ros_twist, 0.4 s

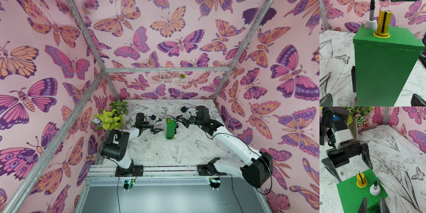R 289 -54 275, 42 80 -42, 89 -46 0, 17. L 295 63 173, 8 -99 -14, -99 -9 7, 91. Camera -114 77 889, 65 0 -76, -1 -100 0

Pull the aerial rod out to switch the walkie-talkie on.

right_twist: {linear: {x: 0.000, y: 0.000, z: 0.000}, angular: {x: 0.00, y: 0.00, z: 0.00}}
right_gripper: {position: 0.018}
left_twist: {linear: {x: -0.006, y: -0.014, z: 0.001}, angular: {x: -0.04, y: 0.01, z: -0.02}}
left_gripper: {position: 0.092}
